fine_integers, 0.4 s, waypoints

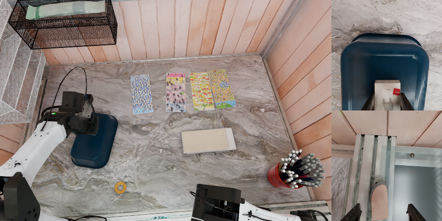R -28 -497 65, 2 -56 -83, -100 -4 0, 58. L 383 251 87, 32 -6 -95, -15 -99 1, 30. Camera 55 -32 861, 43 -2 -90, -7 -100 -1
-2791,-49694,6516,19245,-18526,5847,5796,38266,25120,8728,30574,-2250,5060,3048

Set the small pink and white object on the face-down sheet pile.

-2057,-49502,2183,19777,-18381,5818,5815,37884,25237,9605,30699,-2193,4976,4870
